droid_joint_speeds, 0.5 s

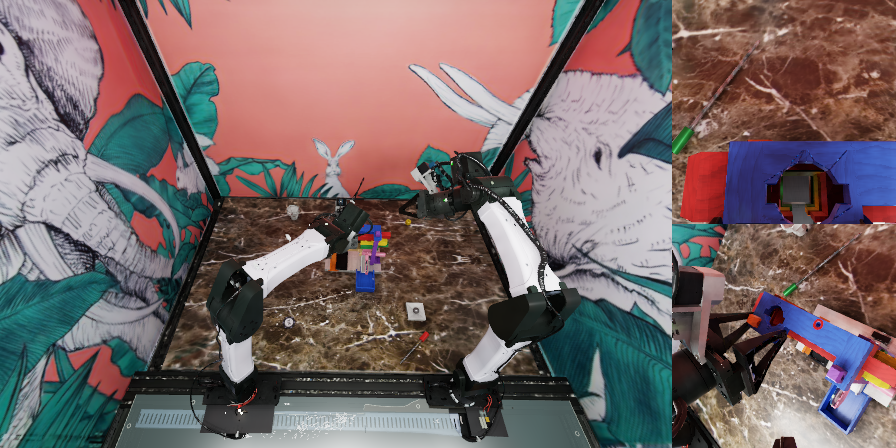R joints 9 99 112 -69 -41 4, 377 -132 329, 32 71 -62, 42 -70 -58, 0. L joints -43 105 91 -40 -28 -32, 402 39 189, 69 -2 -72, -3 -100 -1, 61. Camera -129 56 874, 64 -1 -77, 1 -100 1

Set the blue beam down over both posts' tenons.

[0.00, 0.00, 0.00, 0.00, 0.00, 0.00, 1.00, 0.00, 0.00, -0.06, 0.06, 0.00, 0.00, 0.51]
